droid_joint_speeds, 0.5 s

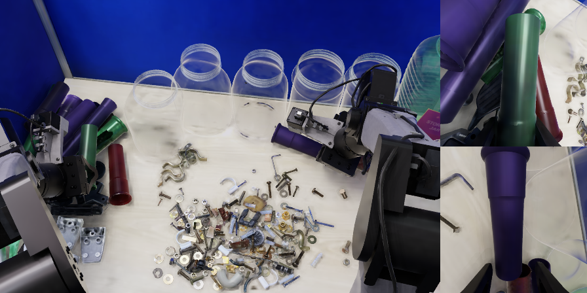R joints -5 109 69 -27 -12 -77, 422 -160 35, 38 19 -91, 90 -31 31, 49. L joints 39 87 43 -25 32 18, 287 289 57, 56 -21 -80, 14 -93 35, 38. Camera -86 -17 811, 53 8 -85, 14 -99 0

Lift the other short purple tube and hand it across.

[0.00, 0.00, 0.00, 0.00, 0.00, 0.00, 1.00, 0.00, 0.00, 0.00, 0.00, 0.00, -0.01, 0.36]
